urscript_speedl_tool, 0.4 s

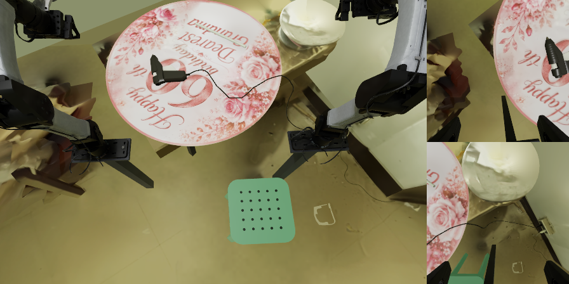R 401 539 593, -3 88 47, 100 1 5, 95. L -465 569 564, 3 92 40, 100 0 -6, 80. Camera 863, -2 94 35, 100 2 0

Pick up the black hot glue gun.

speedl(in_tool([0.000, 0.000, 0.000, 0.00, 0.00, 0.00]), a=5) # right
rq_move(0) # right
speedl(in_tool([-0.004, 0.118, 0.083, -0.17, -0.12, 0.55]), a=5) # left
rq_move(40) # left
